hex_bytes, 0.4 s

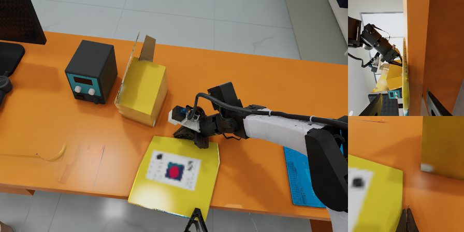R 61 690 410, -75 65 11, 7 -8 99, 0. L 104 698 176, 15 3 99, -2 100 -2, 59. Camera 705, 6 82 57, 100 -7 0

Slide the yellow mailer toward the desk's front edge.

8A58387517E28017F2FFF8008008008008008005A3
